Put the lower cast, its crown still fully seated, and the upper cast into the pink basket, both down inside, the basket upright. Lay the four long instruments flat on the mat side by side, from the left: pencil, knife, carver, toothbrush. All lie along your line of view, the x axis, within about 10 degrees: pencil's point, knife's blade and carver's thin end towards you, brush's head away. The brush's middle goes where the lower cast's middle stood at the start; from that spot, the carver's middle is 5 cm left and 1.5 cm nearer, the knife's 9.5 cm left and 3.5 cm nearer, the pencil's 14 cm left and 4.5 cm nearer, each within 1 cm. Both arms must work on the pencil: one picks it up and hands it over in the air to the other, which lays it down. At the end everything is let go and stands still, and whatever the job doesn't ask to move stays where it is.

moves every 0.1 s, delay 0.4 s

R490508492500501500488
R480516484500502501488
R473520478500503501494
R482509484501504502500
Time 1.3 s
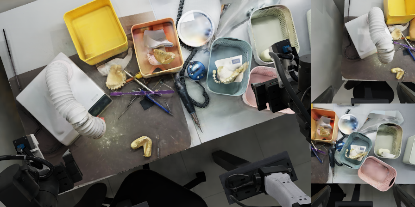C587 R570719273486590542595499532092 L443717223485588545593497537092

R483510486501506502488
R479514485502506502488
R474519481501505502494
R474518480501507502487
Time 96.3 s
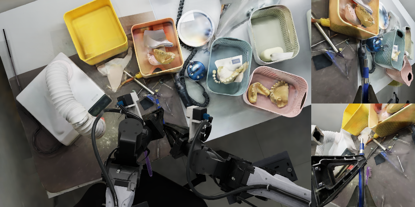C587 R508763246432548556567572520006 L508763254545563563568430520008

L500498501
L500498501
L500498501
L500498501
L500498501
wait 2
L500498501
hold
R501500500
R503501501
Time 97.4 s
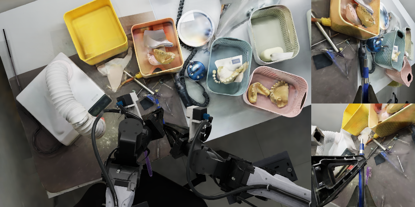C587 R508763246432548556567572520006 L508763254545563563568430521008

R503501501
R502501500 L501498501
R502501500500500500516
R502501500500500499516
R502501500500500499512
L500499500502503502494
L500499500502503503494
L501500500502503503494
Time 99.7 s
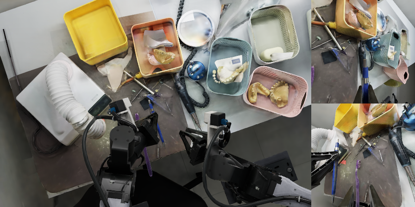C587 R523758242440558555576563517023 L503758249543563564569431521007

R504487506501496494500 L471520459500504520494
R504488506501496494500 L470522460499504521494
R504489507500497494500 L471523461499504520494
R509486509500497491506 L468525464499505519494
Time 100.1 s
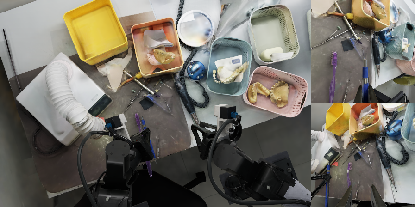C587 R531754246448566554584553516025 L496762236535570562578442522007

R514483512500497489506 L465527467499505518494
R515480513502496489500 L467528469498506517494
R515480513502495489500 L468530477497507514494
R516481513502495488500 L467532484497508511494
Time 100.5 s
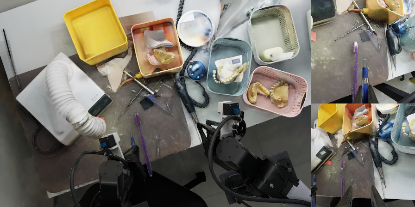C587 R534754247454572552588545515027 L489765226525574562586453520007

R516481514502495488500 L468534487497509508494
R516481514502495488506 L473535493497511505494
R515482514502495488506 L479532498499511503494
R513484513502495490500 L485529499499511501494
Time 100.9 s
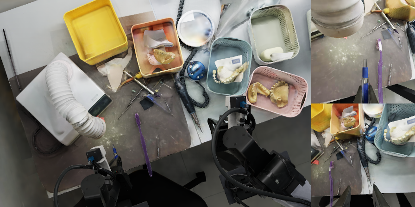C587 R544751251467580550594530514031 L473770219510577564592468524007

R511486512502496491500 L491526497499510500494
R506488509502497494500 L499520496499509500494
R506487509502497494500 L506515494499508499494
R508487510502498494500 L509512493499506499494
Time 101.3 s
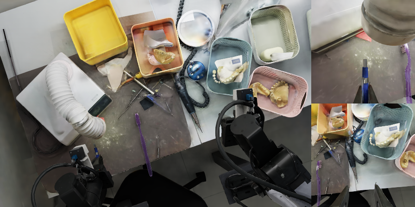C587 R551748254477584549597517515036 L461778220507578562594474523007

R508487511503498494500 L509512493499505498494
R507488510503499494500 L509512493499504498494
R507489509503499494500 L509512493498503497494
R507489510503499495500 L508512492498503497494
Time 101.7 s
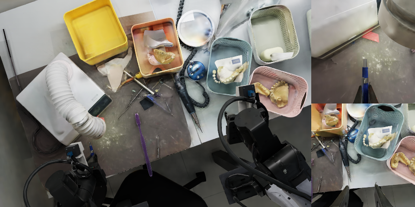C587 R553747255482586547598511517036 L458780220508578561595475519007

R508489510502499495500 L508512492498503497494
R507489510502499495500 L508511492498503498494
R503489508503499497500 L509511493498503498494
R501491507503500498500 L509511493498503497494
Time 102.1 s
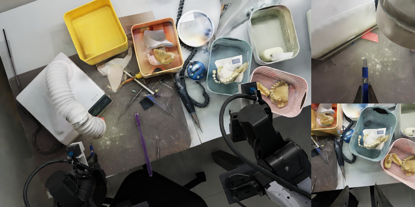C587 R557745256487587547598505518036 L458780220508578562595475518007

R500493506 L508511493498503498494
R500492506 L509511493498503498494
R499492505 L509511493498503497494
R499492505 L509511492498503497494
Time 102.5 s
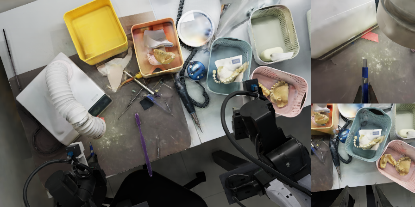C587 R558745257490588546598502519036 L458780220509578562595475518007

R499492506 L509511493498503498494
R499492506 L508511493498503498494
R499492506 L508511493498503498494
R498492506 L509511493498503498494
R498492505 L509511493498503498494
R499492506 L508511492498503497494
R499492505 L508511492498503497494
R499492505 L509511493498503498494
R498492505 L509511493498503498494
R498492505 L509511493498503498494
R498492506 L508511492498502498494
R498492506 L508511492498502497494
R498492505 L508511492498502497494
R499492505 L509511493498503498494
R498492505 L509511493498503498494
R498492505 L509511493498503498494
R498492505 L508511492498502497494
R499492505 L508511492498502497494
R498492505 L508509494499503498494
R499493505 L507508495499502498494
R499494504 L507508495499502498494
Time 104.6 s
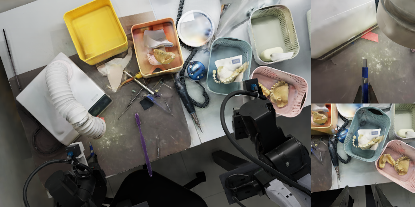C587 R559745257491588546598501519036 L458781220509578562595475518007

R499495504 L506507495
R499495503 L506507495
R499495503 L506507495
R499495503 L507509496497503497494
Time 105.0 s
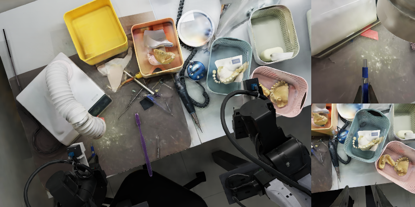C587 R559744258491588547598500519036 L459782220509579561595475518007

R499495504 L507512497495504495494
R499495503 L508514496494504494494
R499497503 L508512497495504495494
R499497502 L508508498497504496494
R499497502 L506504499498503497494
R499497502 L505504498498502497494
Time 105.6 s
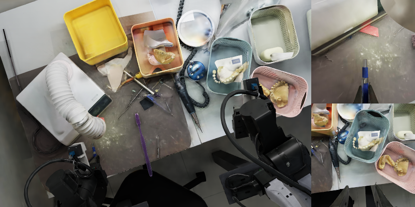C587 R559744258491588547598500519036 L460784219513580558594472518007

R499497502 L504506497497502497494
R499497502 L504507496496501497494
R499498502 L504508496495501497494
R500499502 L503505497497501498494
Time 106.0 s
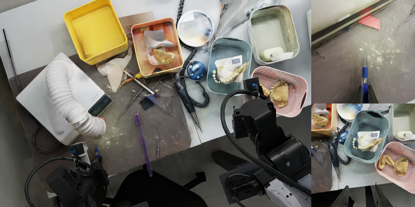C587 R559744258491588547598500519036 L461787218516582554594470518007

L502503498
L501501499
L502501499
L502501499
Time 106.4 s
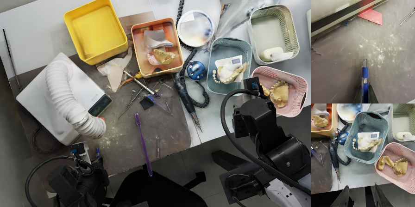C587 R559743259491587548598500518036 L462789217519584551593468519007

L501501499
L501501499
L501501499
L502501499
L502501499
L501500499499500499514
L501500499499500499511
L501500499499500499508
L498502498
L498502498
L498502498
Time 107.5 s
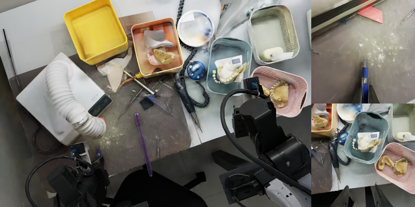C587 R559743259491587548598500518036 L462789217520583551592466519014

L498502498
L498502498
L499502498
L499502498
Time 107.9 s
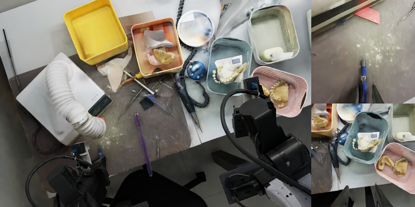C587 R559743259491587548598500519036 L462789217521583552592466518018

L498502498
L498502498
L498502498
L498502498
L498502498
L498502498
L498502498
L499502498
L499501498
L499501498
L499501499
L499501499
L498501499
L498501498
L499501499
hold
L499501499
L498502498
L498501498
L499502498
hold
L496489497501500502500
L492476495502500503500
L490468495505501503500
L487462500508502505500
L501461503508499505500
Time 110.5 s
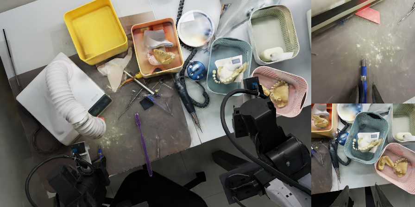C587 R558743259491587548598500519036 L463789217521584551592465519018

L515461507507496505500
L526467513506491505500
L531475516505485503500
L533481516503480501500
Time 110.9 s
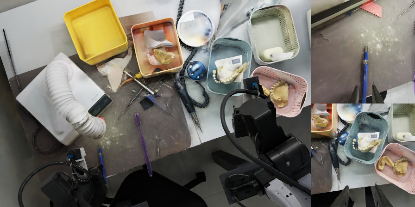C587 R558743259491587548598500519036 L461782211520586547592467522018

L519488511502479499500
L515492515500476499500
L517491522500476501500
L525489528500477502500
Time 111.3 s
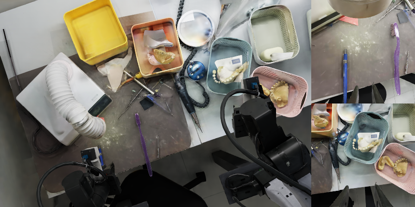C587 R558743259491587548598500519036 L472774214514585551594473519018

L513489523502478502500
L509489529504478502500
L511489536505479502500
L518489544505480502500
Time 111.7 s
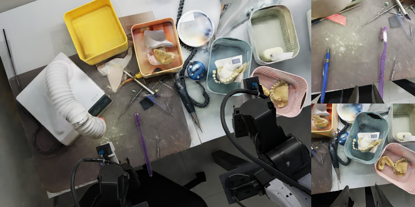C587 R558743259491587548598500519036 L484773219505587548592477532018

L511493531504484501500
L508492533505485500500
L508494539505486501500
L512496546504487501500
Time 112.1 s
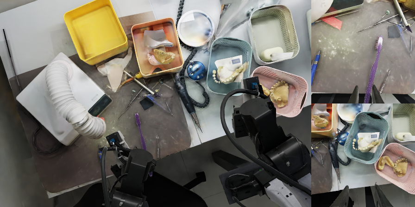C587 R558743259491587548598500519036 L489773227494589546587482546018

L512498547503486502500
L512498547503486502500
L511498545503487502500
L510499543502487502500
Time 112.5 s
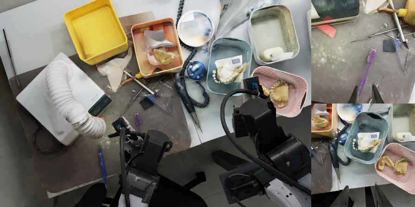C587 R558743259491587548598500519036 L492774239483589543580487558018

L510499542502487502500
L510499540502488501500
L508498531503490501500
L506501525504492500500
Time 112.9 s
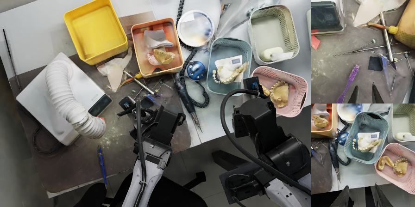C587 R558743259491587548598500519036 L496776252476589540574490567018

L505503520503494500500
L505506516502495501500
L504506514502495501500
L503504512502496500500
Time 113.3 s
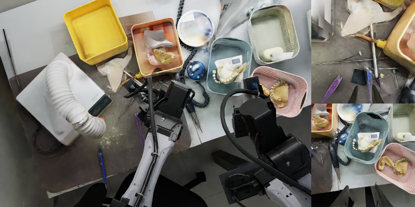C587 R558743259491587548598500519036 L498777264470588536567493574018

L504502511502496500500
L504501511502497500500
L504502511502497500500
L503503510502497500500
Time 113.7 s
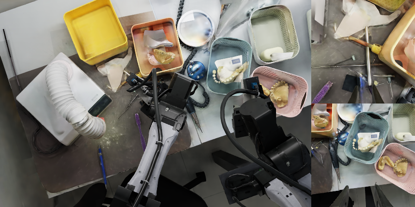C587 R558743259491587548598500519036 L499781269467588534564494577018

L503502508502497500500
L502500506
L502498505
L502497505
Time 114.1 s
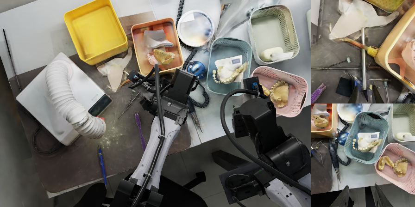C587 R558743259491587548598500519036 L500782271466588534562494578018

L502497504
L502498504
L502498504
L502498504
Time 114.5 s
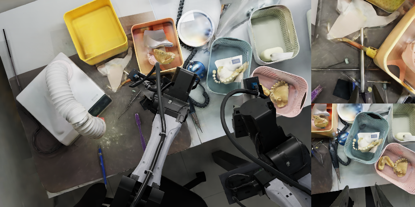C587 R558743259491587548598500519036 L500782272465588533561494579018

L502498504
L502498503
L502499502
L501499501
L502500501
L502500501
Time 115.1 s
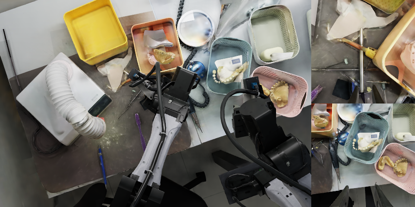C587 R558743259491587548598500519036 L500782272465587534561494579018

L502500501
L502499501
L502499501
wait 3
L499505500499500501500
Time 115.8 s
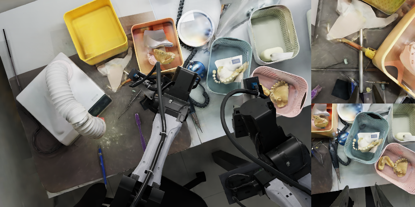C587 R558743259491587548598500519036 L500782272465587534560493579018

L497510499498500501500
L496512498497500502500
L496509497497500501500
L495508498497500501500
L494508499498500502500
L495507499
